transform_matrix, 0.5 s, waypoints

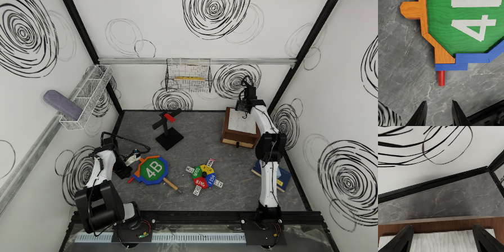R 628 -323 167, 67 -21 -71, -28 -96 1, 76. L 204 373 91, 6 -5 -100, -63 -78 0, 34. Camera -137 52 894, 64 -1 -77, 0 -100 1
right matrix: 0.683 -0.285 0.673 0.628 -0.196 -0.959 -0.207 -0.323 0.704 0.009 -0.711 0.167; gripper: 0.076
left matrix: 0.776 -0.627 0.063 0.204 -0.625 -0.779 -0.052 0.373 0.082 0.001 -0.997 0.091; gripper: 0.034

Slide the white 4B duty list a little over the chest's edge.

right matrix: 0.662 -0.232 0.712 0.638 -0.158 -0.973 -0.170 -0.315 0.732 0.000 -0.681 0.161
left gripper: 0.035
